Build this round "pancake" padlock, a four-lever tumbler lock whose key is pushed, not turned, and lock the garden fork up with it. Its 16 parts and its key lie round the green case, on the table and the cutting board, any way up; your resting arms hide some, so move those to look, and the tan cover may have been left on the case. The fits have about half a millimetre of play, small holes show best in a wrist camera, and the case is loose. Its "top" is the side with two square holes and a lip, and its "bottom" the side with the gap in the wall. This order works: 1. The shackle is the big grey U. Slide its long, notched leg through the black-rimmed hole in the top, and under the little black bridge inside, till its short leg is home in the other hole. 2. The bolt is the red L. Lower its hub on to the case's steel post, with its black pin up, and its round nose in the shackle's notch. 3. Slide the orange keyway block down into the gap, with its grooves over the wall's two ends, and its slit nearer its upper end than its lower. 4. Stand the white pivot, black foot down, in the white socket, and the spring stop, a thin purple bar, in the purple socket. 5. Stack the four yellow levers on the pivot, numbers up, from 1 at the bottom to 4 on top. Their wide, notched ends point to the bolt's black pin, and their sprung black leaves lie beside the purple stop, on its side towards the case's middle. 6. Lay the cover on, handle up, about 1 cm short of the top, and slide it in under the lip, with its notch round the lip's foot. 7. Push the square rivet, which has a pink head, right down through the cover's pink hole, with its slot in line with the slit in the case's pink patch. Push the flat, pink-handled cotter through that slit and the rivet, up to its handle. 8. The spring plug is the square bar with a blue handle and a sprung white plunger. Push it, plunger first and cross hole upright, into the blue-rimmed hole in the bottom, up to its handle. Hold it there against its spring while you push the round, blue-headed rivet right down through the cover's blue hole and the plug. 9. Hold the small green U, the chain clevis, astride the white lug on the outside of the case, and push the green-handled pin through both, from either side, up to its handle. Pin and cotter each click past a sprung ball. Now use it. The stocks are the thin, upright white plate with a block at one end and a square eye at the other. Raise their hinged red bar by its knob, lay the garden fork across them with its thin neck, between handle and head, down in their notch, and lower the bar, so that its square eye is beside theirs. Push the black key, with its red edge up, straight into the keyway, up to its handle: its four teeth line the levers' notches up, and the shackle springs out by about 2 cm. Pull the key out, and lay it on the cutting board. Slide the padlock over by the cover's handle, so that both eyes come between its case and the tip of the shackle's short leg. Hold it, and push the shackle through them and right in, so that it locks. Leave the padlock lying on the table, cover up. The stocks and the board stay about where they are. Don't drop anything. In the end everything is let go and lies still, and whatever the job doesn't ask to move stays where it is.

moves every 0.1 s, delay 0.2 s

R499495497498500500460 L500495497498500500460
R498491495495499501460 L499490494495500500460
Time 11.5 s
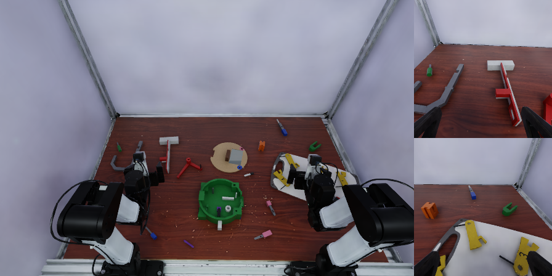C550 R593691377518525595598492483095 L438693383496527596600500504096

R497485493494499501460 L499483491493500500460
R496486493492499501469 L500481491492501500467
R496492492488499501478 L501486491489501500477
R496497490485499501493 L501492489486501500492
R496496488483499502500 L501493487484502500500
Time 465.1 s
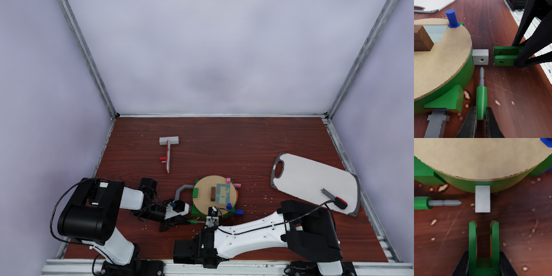C550 R500711314507588548599497490027 L479711327587549494492502400012

R500500501501500499490
R500499503501500498490
R500499505
R501500507
R503502506501500497490
R504503504501499497490
R503503501501499497490
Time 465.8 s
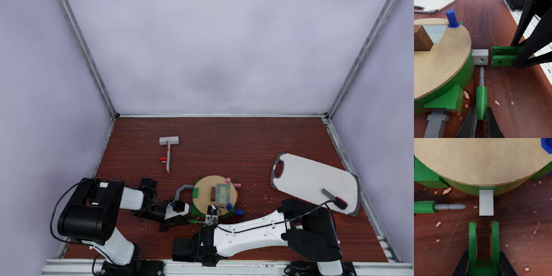C550 R499710316507588548599498489027 L479711327587549494492502400012

R503503501
R503503501
R503503501
R502503501
R502503501
R501503500
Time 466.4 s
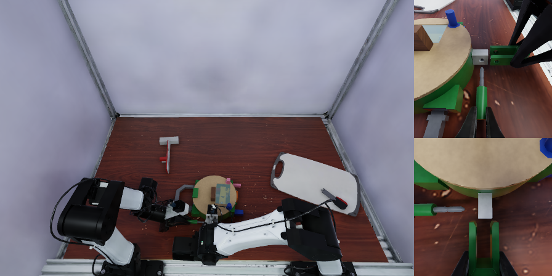C550 R500710316508587548599497490027 L479711327587549494492502400012

R501503500
R500503500
hold
hold
hold
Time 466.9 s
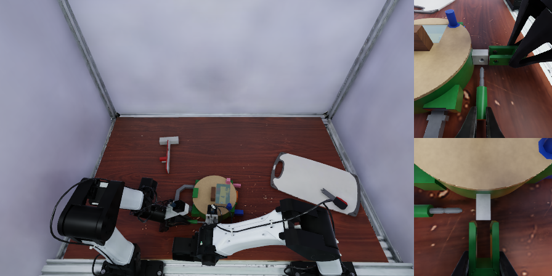C550 R500711316509587549599495490027 L479711327587549494492502400012

hold
hold
R500501500
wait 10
R500501499
R500501499
hold
hold
hold
hold
R501500502
R501500504
R501500505
R502500506
R502500507
R502500507
R502500505
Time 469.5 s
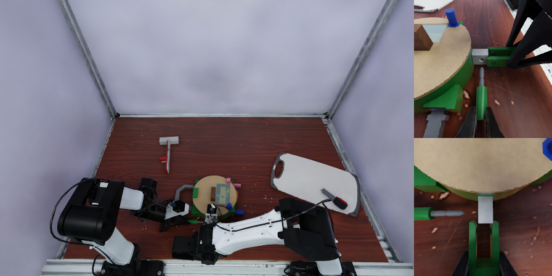C550 R500711317509587549599495490027 L479711327587549494492502400012

R501500504
R501500503
R501500502
hold
hold
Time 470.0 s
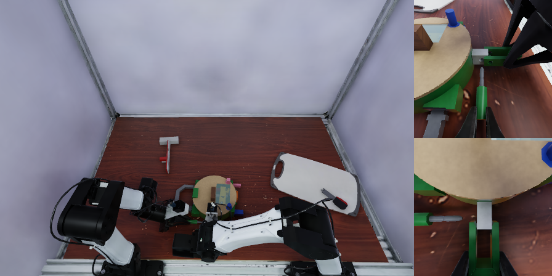C550 R500711318509587549599495490027 L479711327587549494492502400012

hold
hold
hold
R501498500
R501498500
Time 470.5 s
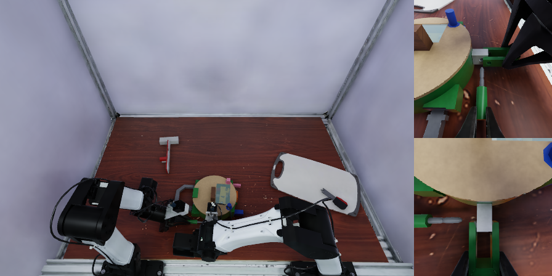C550 R500711319509587549599495491027 L479711327587549494492502400012

R500498500
R500498500
R500498500
R500498502
R500498505
R500498508
R501498509
R500498506
R500498502
R500498500
R500498499
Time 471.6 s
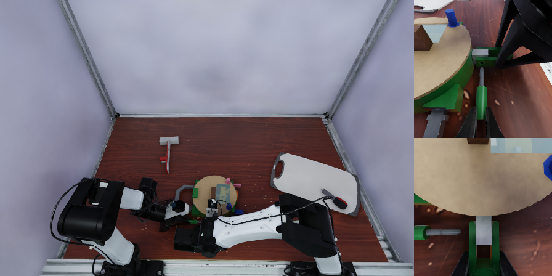C550 R500711322510587549599495490027 L479711327587549494492502400012

R500498499
R500498499
R500498499
R500498499
hold
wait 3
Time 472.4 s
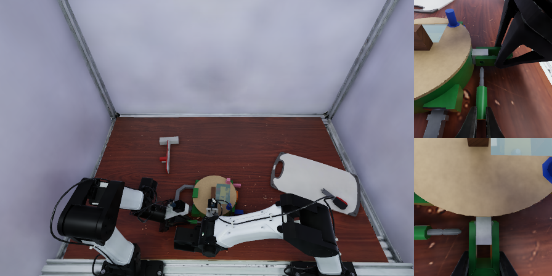C550 R500711322509587549599495490027 L479711327587549494492502400012

hold
L501500501499501501490
R500501499 L502500501498502502490
L504500501498502502490
L505500503
L504501503
L502500504
L501500505
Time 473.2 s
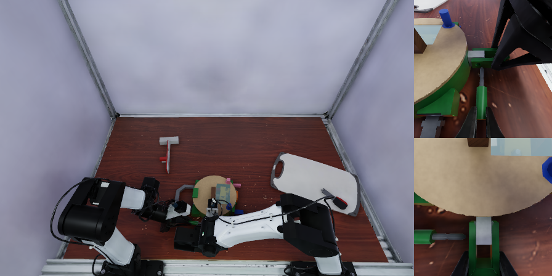C550 R500711322509587549599495490027 L480711326586551490488500401012

L500500506
L500500505
L500500505
L500500505
L500500505
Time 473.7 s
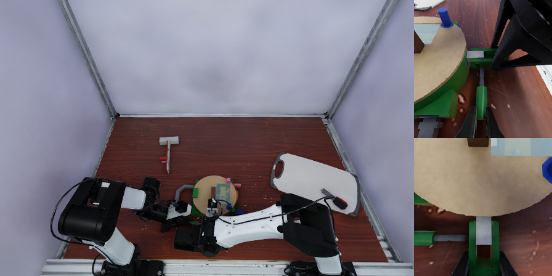C550 R500711322509587549599495490027 L480711326586551490489499401012

L500500504
hold
hold
hold
hold
